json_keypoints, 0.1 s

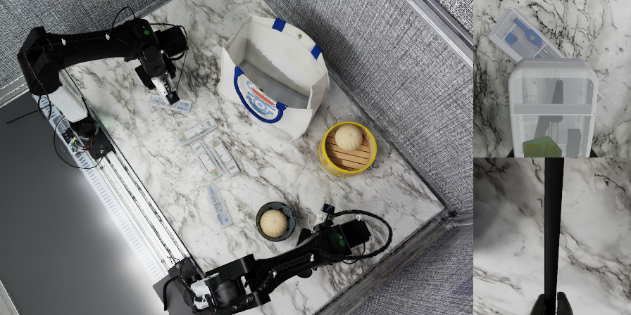R 332 -394 71, -2 0 -100, 54 -84 -1, 6. L 268 260 98, -2 0 -100, -100 7 2, 43. Camera 146 -298 1167, 15 21 -97, 81 -59 0
{"right": {"points": [334.7, -393.9, 191.0, 324.6, -383.4, 71.1, 338.8, -405.6, 70.9]}, "left": {"points": [270.1, 260.5, 218.0, 236.5, 262.5, 98.6, 299.0, 258.4, 97.4]}}

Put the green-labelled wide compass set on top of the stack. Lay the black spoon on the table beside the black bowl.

{"right": {"points": [318.9, -408.5, 190.2, 313.9, -398.0, 70.3, 321.9, -416.3, 70.1]}, "left": {"points": [277.6, 298.4, 224.4, 248.7, 299.6, 104.7, 304.2, 296.8, 104.2]}}
